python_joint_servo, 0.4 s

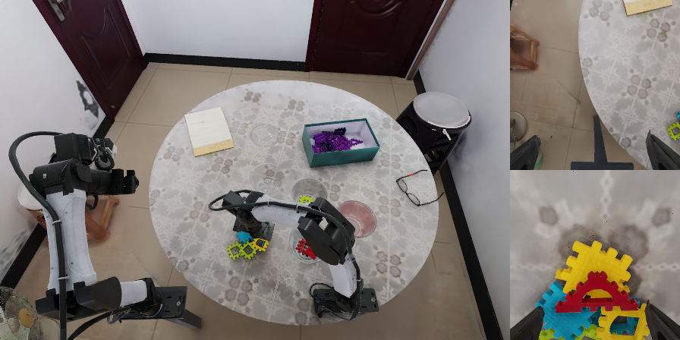R joints 53 114 77 -52 6 70, 231 -24 32, 10 -3 -99, -29 -96 0, 90. L joints 13 77 99 -85 7 10, 271 356 319, 47 -1 -88, 3 -100 3, 92. Camera -136 -34 980, 56 0 -83, -2 -100 -2
right.servo_j([0.932, 1.985, 1.352, -0.915, 0.105, 1.230])
right.gripper.move(0.090)
left.servo_j([0.233, 1.346, 1.734, -1.490, 0.129, 0.180])
left.gripper.move(0.092)

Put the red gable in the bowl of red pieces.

right.servo_j([0.925, 1.985, 1.352, -0.914, 0.105, 1.230])
right.gripper.move(0.088)
